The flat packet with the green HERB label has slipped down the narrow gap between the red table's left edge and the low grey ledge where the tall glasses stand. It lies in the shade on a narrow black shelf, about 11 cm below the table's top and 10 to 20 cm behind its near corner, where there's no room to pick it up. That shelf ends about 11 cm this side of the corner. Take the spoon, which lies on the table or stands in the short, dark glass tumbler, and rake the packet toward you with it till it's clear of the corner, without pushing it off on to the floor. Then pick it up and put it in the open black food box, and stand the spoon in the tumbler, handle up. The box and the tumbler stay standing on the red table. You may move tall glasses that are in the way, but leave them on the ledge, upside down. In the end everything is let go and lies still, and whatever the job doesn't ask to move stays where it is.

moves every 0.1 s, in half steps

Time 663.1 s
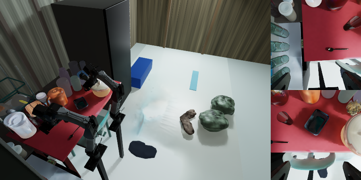C542 R401719499453586521538498592092 L359722397457588519541500591092

L502512510496508500500
L506526521492518497500
L509544535488530496492
L512552547483540496492
L513556551481546496491
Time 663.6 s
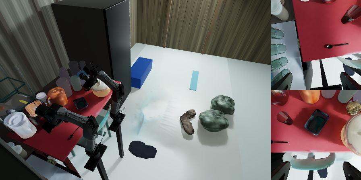C542 R401719499453586521538498592092 L360729403464591520553503585083

L513556551480546497494
L513560551480548497492
L513564551477548496494
L512564549477548496492
L512564549479548495494
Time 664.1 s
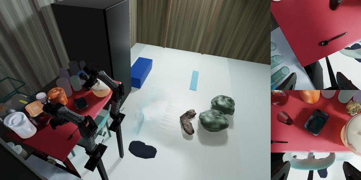C542 R401719499453586521538498592092 L363742414474595518576509564070

L512562549479548495492
L512562549479548495495
L513564551479550495493
L513564551479550495495
L515564550479550495492
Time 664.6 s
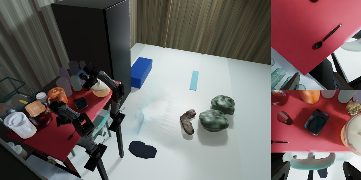C542 R401719499453586521538498592092 L366754424483598512592512536057

L514564548479550495494
L514564548479550495492
L514564548479550495494
L514564548478550493492
L514564548478550493494
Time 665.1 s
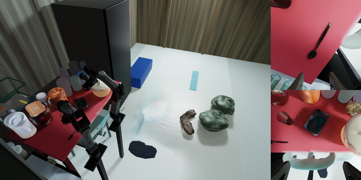C542 R401719499453586521538498592092 L369768434491600502600508505044

L513562551481550495492
L507552553484548498495
L501530542492536501500
L497520542494532502495
L494514541497528503495
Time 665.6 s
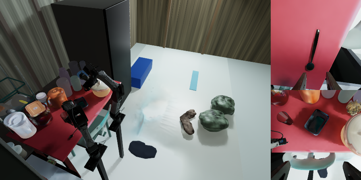C542 R401719499453586521538498592092 L372779440495600492598503481034

L497516542496528501500
L498516535496524501500
L495508532499520503500
L494506530501518502500
L494504530501516502500
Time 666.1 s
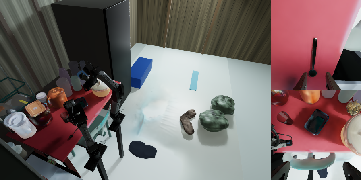C542 R401719499453586521538498592092 L373783444496599488595500470033

L496506529501516502500
L497506531501516502500
L496506529501516502500
L496502527501512502500
L494498524503508503500
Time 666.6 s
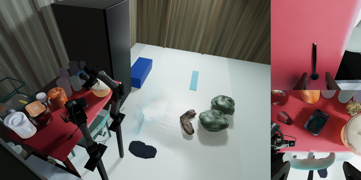C542 R401719499453586521538498592092 L373785446496599486593498464033

L495494519503506503500
L495494519503506503500
L495494519503506503500
L496494519503506503500
L499498513
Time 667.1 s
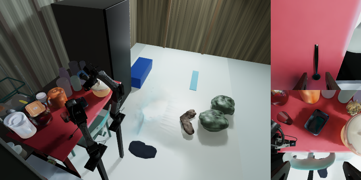C542 R401719499453586521538498592092 L373784447495599487593500462033

L498500507
L498500505
hold
hold
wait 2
L501520502
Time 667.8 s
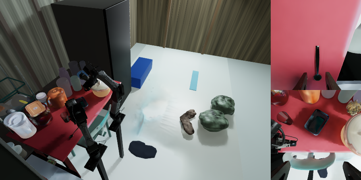C542 R401719499453586521538498592092 L372785449494599488592501461033

L504536505
L510546498
L516540485493498494500
L516538481493498494500
L514536482494498496500
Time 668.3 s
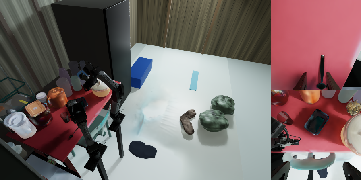C542 R401719499453586521538498592092 L371790452492599491592504460033

L514536482493498494500
L515536479492498495500
L516532481493498494500
L515530479494498496500
L514530482494496496500
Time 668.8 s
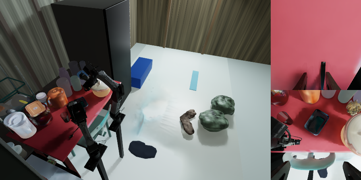C542 R401719499453586521538498592092 L371793452492599491592504460033

L515530479492496495500
L515526479492498495500
L514520480494496496500
L514516480494496496500
L514514480494496496500
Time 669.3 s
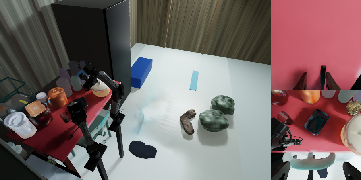C542 R401719499453586521538498592092 L372795452492599490592503460033

L514514480494496496500
L514514480494496496500
L511510483497498497500
L505504492
hold
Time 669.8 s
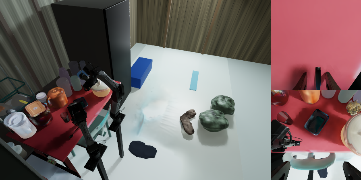C542 R401719499453586521538498592092 L373797450494599488592501461033

hold
L501500497500498500495
L501500497500498500495
L501500497500498500493
L499500498500500500493
L499498498500500500493
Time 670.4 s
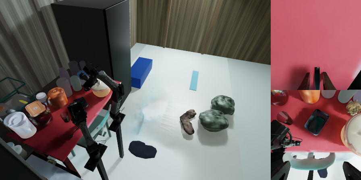C542 R401719499453586521538498592092 L373797450494599487592500461022

L499498498500500500493
L499500498500500500493
L499500498500500500493
L499498498500500500494
L499500498500500500495
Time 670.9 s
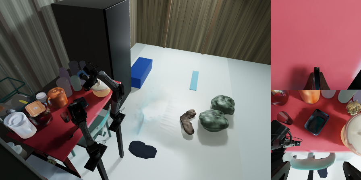C542 R401719499453586521538498592092 L374797449494599487592500461010

L497498499500500500495
L497500499500500500495
L498500501500500500495
L498500501500500500495
L497500499500500500506
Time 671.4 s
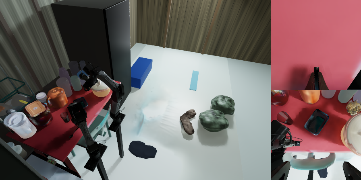C542 R401719499453586521538498592092 L374797449494599487592500461008

L498472501507500497500
L501446502517500494500
L496414501529494491500
L490388502539488491500
L482386498544480492500
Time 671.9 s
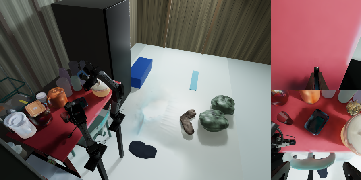C542 R401719499453586521538498592092 L372787448498600498594501467008

L481400496544474492500
L482412492541470490500
L483416489541466490500
L482420488539464491500
L483424483538462492500
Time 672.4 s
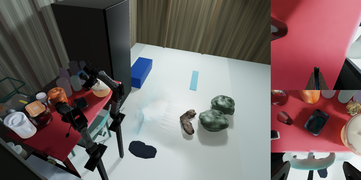C542 R401719499453586521538498592092 L365773444498598520599505489008

L479430480536460495500
L477432479537460496500
L470434477536458499500
L467436476537458501500
L465442475534456504500
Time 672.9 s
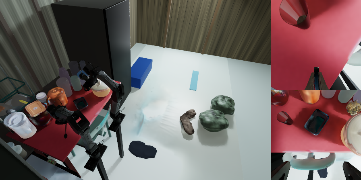C542 R401719499453586521538498592092 L356763437488592537598506518008

L466446472532456505500
L464446469530456506500
L462448468530456506500
L462452468528456506500
L464454467527456509500
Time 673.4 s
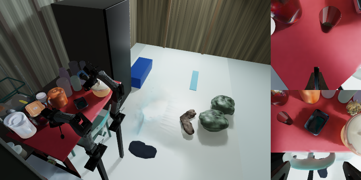C542 R401719499453586521538498592092 L346757429469584544587507548008

L466458466525454510500
L465462464522454513500
L463466461518452514500
L464472456516450513500
L463474454512448515500
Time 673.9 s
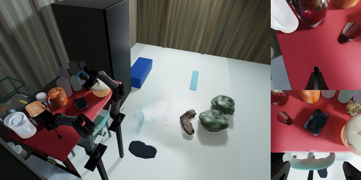C542 R401719499453586521538498592092 L337753423448575542569508572008

L464478452511446517500
L463480450508446521500
L465482447505446519500
L465482447505446519500
L467482448504446522500
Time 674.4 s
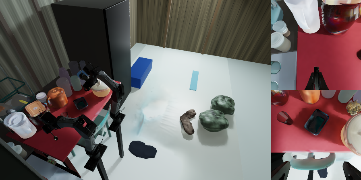C542 R401719499453586521538498592092 L329753415429565525542512590008

L467484448502446523500
L470486449502446523500
L471488453502446523500
L471496453502446521500
L471504451500446517500
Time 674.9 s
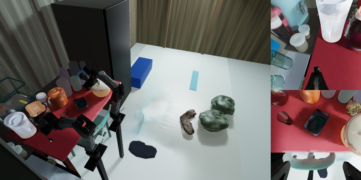C542 R401719499453586521538498592092 L322751407415552501509514599008

L471506451500446517500
L471504451499446520500
L473502452500446522500
L475502452499444520500
L475498452500444522500
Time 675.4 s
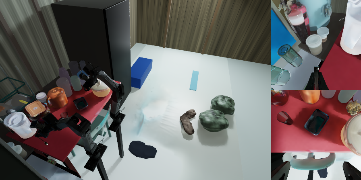C542 R401719499453586521538498592092 L316755398414543472476514596008

L469486454501446525500
L465470458501446530500
L463462461501446532500
L463466459502446533500
L465470458502446533500
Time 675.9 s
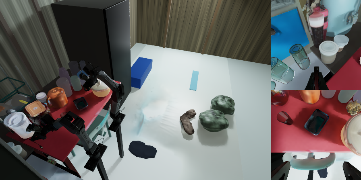C542 R401719499453586521538498592092 L309757391422532446446511584008

L468472457501444532500
L472486460501448532500
L475500458501450532500
L485526467500462523500
L492540479501476519500
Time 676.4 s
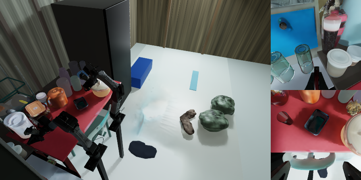C542 R401719499453586521538498592092 L304762386435523427426503567008

L496544491501486515500
L500550494500490506500
L505540492498492501500
L506524493498494501500
L504504494499494503500
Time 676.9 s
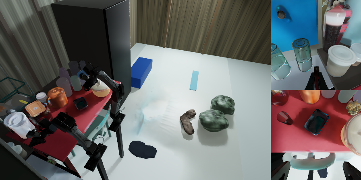C542 R401719499453586521538498592092 L304770386437521425424499564008

L504498494
L504506500505494496500
L507514508513494489500
L500508522528494489500
L489500532542494497500
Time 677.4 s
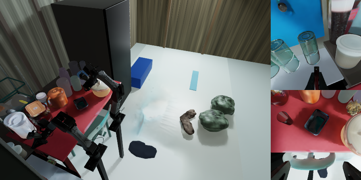C542 R401719499453586521538498592092 L308774384445533423422512561008

L482498537551494500500
L480502538554494496500
L480504538559496492500
L481508539562496489500
L482510543561498485500
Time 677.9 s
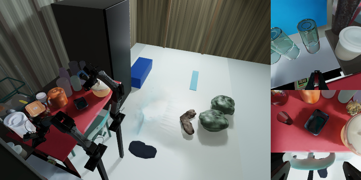C542 R401719499453586521538498592092 L309774385456557430419509558008

L483512550560498483500
L485512551554500485500
L487512550551500487500
L489510545538502494500
L488508541529502497500
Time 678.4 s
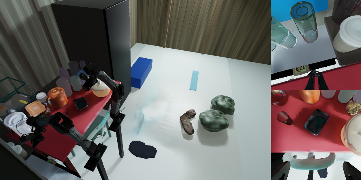C542 R401719499453586521538498592092 L308775388464574443418504557008

L485488527522504500500
L480466514515502501500
L482438514514504503500
L483418513512504504500
L497408514510502503500
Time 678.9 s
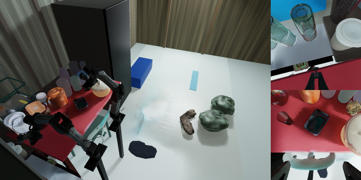C542 R401719499453586521538498592092 L308768389467578447418503557008

L503400518508502505500
L510428520507500508500
L515454522507500508500
L520464524507500508500
L523464521505498509500
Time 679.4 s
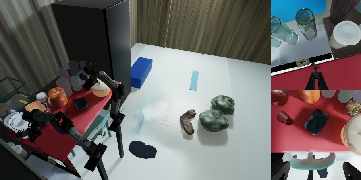C542 R401719499453586521538498592092 L310762391468580449418503557008

L525464516505498509500
L527464513505498507500
L526464511505498507500
L525464514505498507500
L520466512503500507500
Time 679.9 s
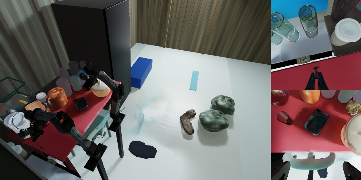C542 R401719499453586521538498592092 L313762393468580449417502555008

L514466509503500507500
L513468506502500506500
L510466505502500506500
L508466505502502506500
L508466505503502507500
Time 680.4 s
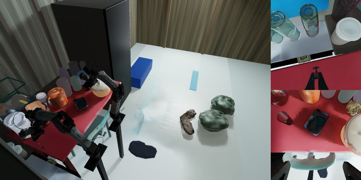C542 R401719499453586521538498592092 L314761393468580449417501555008

L506470504503502507500
L505480502
L503496501
L501506502
L501506502
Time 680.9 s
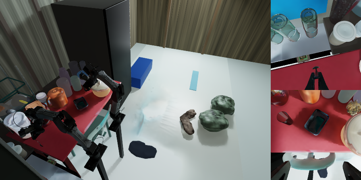C542 R401719499453586521538498592092 L315757394465579450417498556008

L500506500
L500506500
L500506500
L500506500
L500506500
L500506500
L498506501
L498504501
L498504501
L498504501
L498504501
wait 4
L505504502
L513506506499498498500
L518506508
L518502508
L521500505500496500500
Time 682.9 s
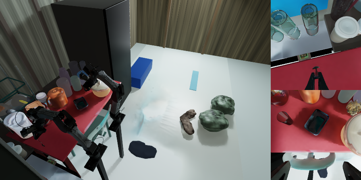C542 R401719499453586521538498592092 L317759395467580450417500556008

L520494503
L517488500
L512484498
L509480496502496506500
L507478495502498506500
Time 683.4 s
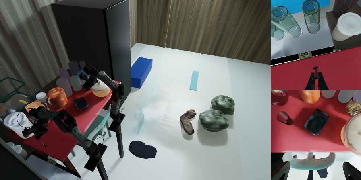C542 R401719499453586521538498592092 L318761396468580450416501555008

L507476495
L507476495
L506476498502498506500
L504478499
L501488497
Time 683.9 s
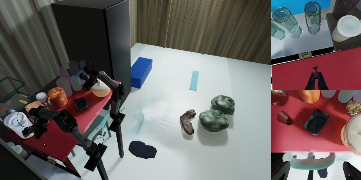C542 R401719499453586521538498592092 L319758396467580450416499554008

L500496500
hold
hold
L485504478495500504490
L473510457490500506492
